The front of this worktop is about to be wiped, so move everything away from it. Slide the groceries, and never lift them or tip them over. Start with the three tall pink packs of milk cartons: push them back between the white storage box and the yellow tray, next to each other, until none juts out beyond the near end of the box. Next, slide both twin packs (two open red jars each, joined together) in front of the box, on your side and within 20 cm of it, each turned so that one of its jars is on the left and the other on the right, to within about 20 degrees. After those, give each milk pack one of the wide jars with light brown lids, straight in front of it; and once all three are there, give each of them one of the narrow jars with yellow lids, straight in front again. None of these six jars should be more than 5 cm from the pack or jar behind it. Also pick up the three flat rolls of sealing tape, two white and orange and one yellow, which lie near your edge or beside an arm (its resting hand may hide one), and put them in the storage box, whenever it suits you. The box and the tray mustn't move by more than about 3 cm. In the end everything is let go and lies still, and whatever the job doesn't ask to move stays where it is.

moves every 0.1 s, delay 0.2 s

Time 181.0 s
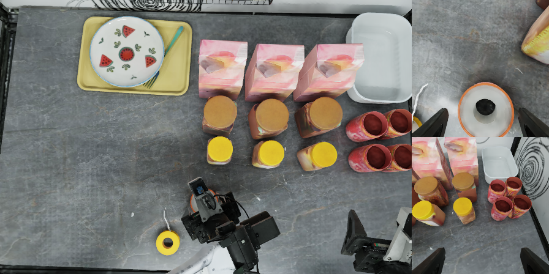C581 R584658243510562578599500487089 L502709247470585544588507547081

L506487499502499495500
L506490500501499496500
L505495500
L503500500
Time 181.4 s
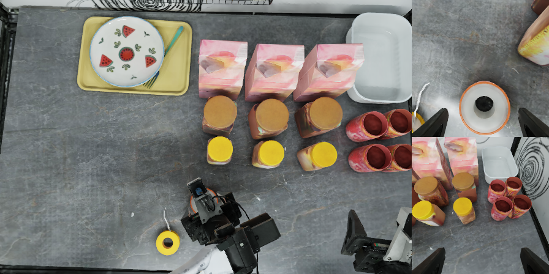C581 R584658243510562578599500487089 L503706247472585545588503547081

L500502499
L500503499
L500503499
L500503499
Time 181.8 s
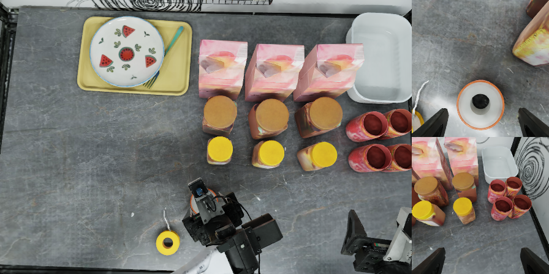C581 R584658243510562578599500487089 L504704247474585546588501548081

L500503499
L500503499
L500503499
L500503499
L500503499
L500502499
L500502500
L500502500
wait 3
R491499499500496500500 L489492500502503501500
R482498498500491500500 L478482500504505502500
R471503497500488500500 L467474499505507502500
R465508495500487500500 L465462503508507499500
